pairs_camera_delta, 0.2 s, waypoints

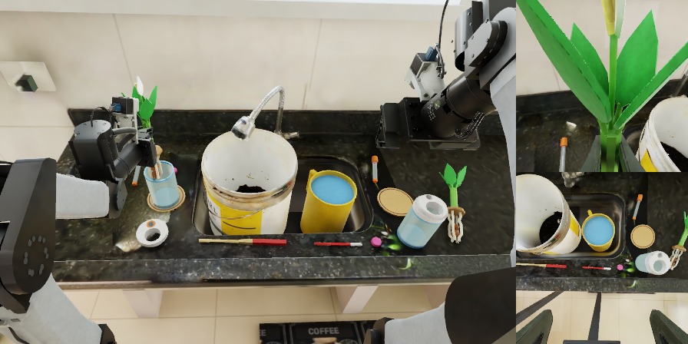R 250 -50 530, -7 28 96, 100 2 7, 92. L -252 -92 720, 15 -58 80, 99 12 -9, 16. Camera 702, 4 -70 -71

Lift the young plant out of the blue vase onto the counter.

R: position x=+0 y=+0 z=+0 | L: position x=-28 y=-15 z=-43 rotation rx=-3.0 ry=-1.5 rz=+5.7 grip=-3
